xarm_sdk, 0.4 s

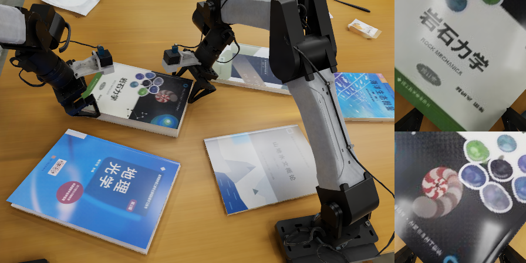R 433 -86 24, -18 52 -84, 95 32 0, 95. L 397 158 35, 12 -38 -92, -94 -34 2, 95. Camera -112 28 567, 58 -18 -80, -18 -98 9
right.set_servo_cartesian([432.9, -86.4, 23.9, 179.8, -33.2, 109.0])
right.set_gripper_position(850)
left.set_servo_cartesian([397.3, 158.1, 34.9, 178.9, -23.4, -70.0])
left.set_gripper_position(850)

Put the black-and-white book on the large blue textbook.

right.set_servo_cartesian([402.6, -67.2, 36.1, 179.1, -50.9, 106.1])
left.set_servo_cartesian([400.0, 121.1, 41.7, 179.2, -29.7, -78.6])
